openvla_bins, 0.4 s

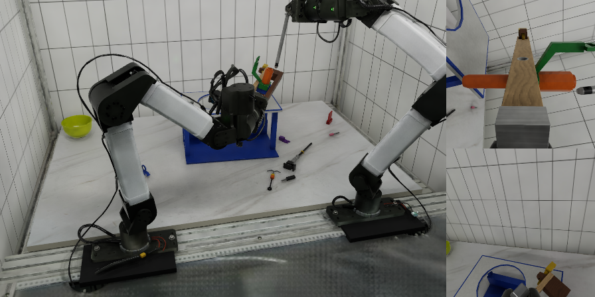R 177 -367 1054, -48 -28 83, 88 -12 46, 11. L 94 -131 1098, 30 -46 83, 25 -81 -54, 24. Camera 685, 0 -87 -49

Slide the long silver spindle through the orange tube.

128 127 128 127 128 128 0 128 128 128 128 128 128 0
